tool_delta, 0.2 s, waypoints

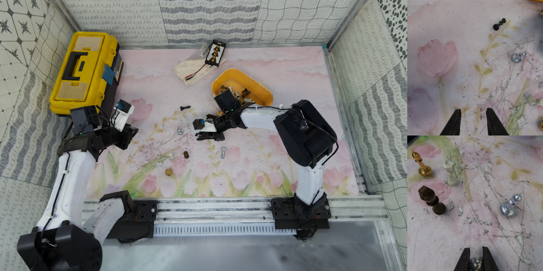R -29 809 309, -77 61 -21, -27 -2 96, 13. L -265 707 299, 32 77 55, 87 -1 -49, 27. Camera 838, -1 93 36, 100 2 0

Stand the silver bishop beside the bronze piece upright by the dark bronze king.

R535512501488528507487 L500500500500500500501
